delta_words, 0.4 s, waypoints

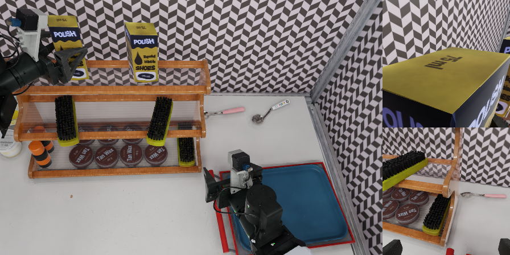R 141 710 363, -31 27 91, 95 0 33, 92. L -219 511 548, 66 3 75, 75 -4 -66, 69. Camera 895, 7 83 56, 100 -9 0

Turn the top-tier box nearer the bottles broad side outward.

R right 0 L up 9 near 2 tipaway 2 close 4
